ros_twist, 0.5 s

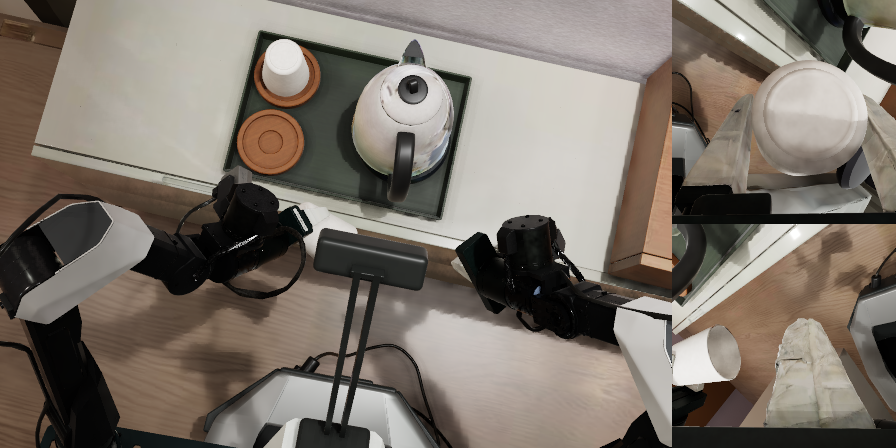R 290 -142 388, 24 47 -85, -63 -59 -51, 0. L 310 87 405, 46 -48 -75, 44 -61 66, 62. Camera 129 13 1596, 16 3 -99, 17 -99 0

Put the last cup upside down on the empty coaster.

right_twist: {linear: {x: 0.033, y: -0.067, z: -0.040}, angular: {x: -0.47, y: -0.03, z: 0.55}}
right_gripper: {position: 0.000}
left_twist: {linear: {x: 0.047, y: 0.081, z: 0.007}, angular: {x: 0.52, y: -0.37, z: -0.34}}
left_gripper: {position: 0.021}
